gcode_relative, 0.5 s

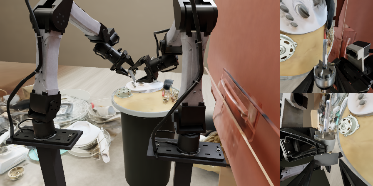R 326 -13 138, 9 88 -46, 7 -47 -88, 59. L 373 6 137, 11 -76 -64, 3 -64 77, 42. Camera -515 -166 404, 91 14 -38, 15 -99 0

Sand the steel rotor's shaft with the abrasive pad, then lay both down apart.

T1 G91 G1 X16.2 Y0.1 Z-0.8 A1.3 B-0.6 C0.7 S18.4
T2 G91 G1 X0.8 Y0.5 Z-0.3 A0.0 B-0.1 C0.0 S0.2
